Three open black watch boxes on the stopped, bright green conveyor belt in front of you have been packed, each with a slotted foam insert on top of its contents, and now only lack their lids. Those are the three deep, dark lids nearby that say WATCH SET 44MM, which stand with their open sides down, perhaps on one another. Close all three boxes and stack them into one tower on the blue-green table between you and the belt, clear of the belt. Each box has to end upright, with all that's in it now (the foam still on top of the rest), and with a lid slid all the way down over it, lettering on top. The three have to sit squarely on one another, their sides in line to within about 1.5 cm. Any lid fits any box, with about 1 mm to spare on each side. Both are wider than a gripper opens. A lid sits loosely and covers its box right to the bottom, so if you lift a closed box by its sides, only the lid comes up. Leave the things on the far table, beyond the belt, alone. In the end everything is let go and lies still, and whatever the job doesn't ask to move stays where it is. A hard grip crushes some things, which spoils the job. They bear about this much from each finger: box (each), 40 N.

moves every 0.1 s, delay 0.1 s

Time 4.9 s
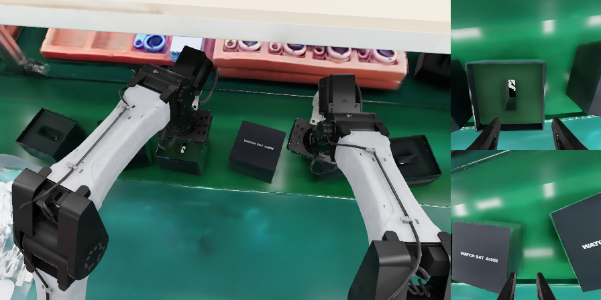C563 R538666344487591540594524476024 L479665351505597523598499480056

R494514502 L504512507
R494512502 L503511505
R494510501 L501510503
R494508501 L501509502
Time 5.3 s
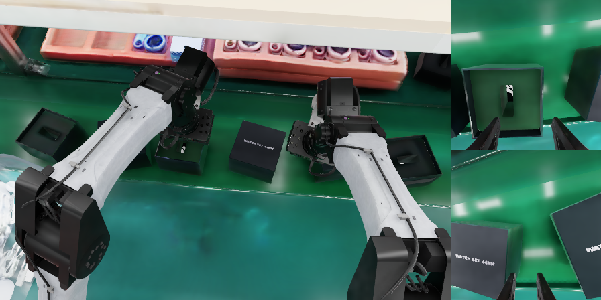C563 R538668344487591540594524476024 L480666352506597524598499480056

R494507500 L501509502
R494507500498500502500 L501509502
R495506499 L501509502
R496504500 L500508501
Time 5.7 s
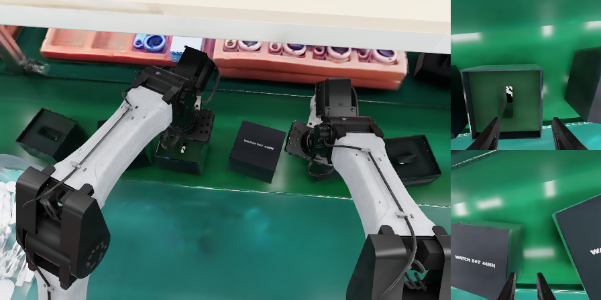C563 R537669344486591539594525476024 L480667352506597524598499480056

L499505501
hold
hold
hold
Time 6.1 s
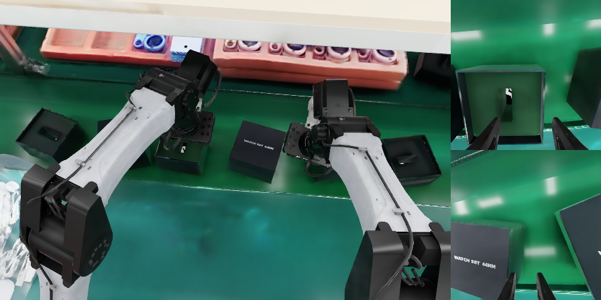C563 R537670344485591538594525476024 L480668352505597524598500481056

hold
hold
hold
hold
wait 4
